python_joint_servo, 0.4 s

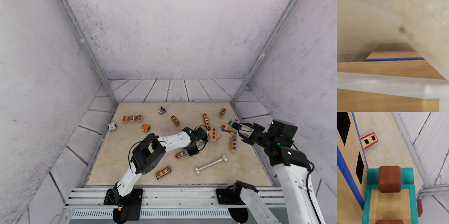R joints -17 49 54 -39 -22 -74, 283 -324 283, 84 12 -53, 52 -43 74, 31. L joints -57 127 96 -44 4 14, 255 -102 31, 8 -25 -97, -95 -32 1, 57. Camera -43 62 784, 65 0 -76, 0 -100 0
right.servo_j([-0.298, 0.851, 0.945, -0.687, -0.392, -1.289])
right.gripper.move(0.031)
left.servo_j([-0.987, 2.210, 1.670, -0.772, 0.072, 0.251])
left.gripper.move(0.057)

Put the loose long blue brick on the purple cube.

right.gripper.move(0.000)
left.servo_j([-0.991, 2.221, 1.662, -0.753, 0.063, 0.236])
left.gripper.move(0.058)
